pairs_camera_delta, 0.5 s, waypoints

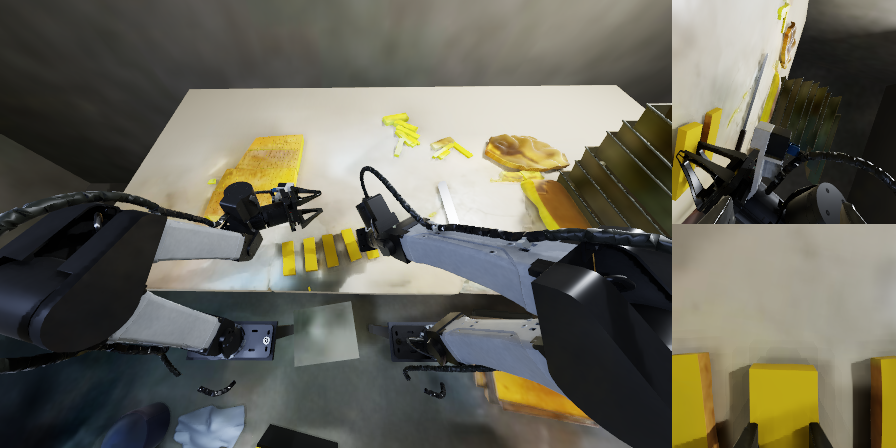R 103 41 597, -7 4 100, 98 -18 8, 28. L -49 -58 508, 92 -29 27, 0 -68 -73, 58. Camera 571, -1 -46 -89

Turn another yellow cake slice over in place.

R: position x=+3 y=+6 z=+6 rotation rx=-0.6 ry=+0.4 rz=+0.2 grip=+13 | L: position x=+0 y=+0 z=+0 rotation rx=+0.1 ry=+0.0 rz=+0.0 grip=+1
